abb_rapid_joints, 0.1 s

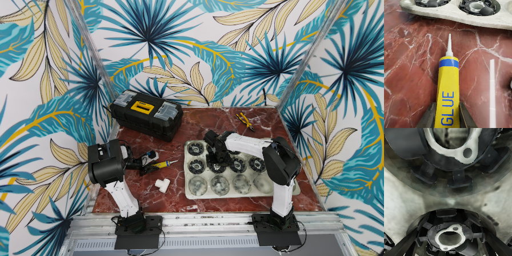R joints 40 114 78 -54 1 39, 275 -72 26, -1 0 -100, 2 -100 0, 82. L joints 19 108 47 -36 55 98, 281 258 14, 20 -79 -58, -97 -26 2, 28. Camera -123 87 862, 62 -2 -79, -2 -100 2
T_ROB_R: MoveAbsJ [40.4,113.6,78.3,-54.5,0.8,39.3], vmax, fine, tool0;
T_ROB_R: g_MoveTo 82.1;
T_ROB_L: MoveAbsJ [19.4,108.1,46.6,-35.7,55.0,98.0], vmax, fine, tool0;
T_ROB_L: g_MoveTo 28.2;

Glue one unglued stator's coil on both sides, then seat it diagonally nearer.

T_ROB_R: MoveAbsJ [40.5,111.6,81.5,-59.6,0.8,39.4], vmax, fine, tool0;
T_ROB_R: g_MoveTo 66.3;
T_ROB_L: MoveAbsJ [19.0,98.9,51.0,-48.1,55.0,97.5], vmax, fine, tool0;
T_ROB_L: g_MoveTo 25.2;
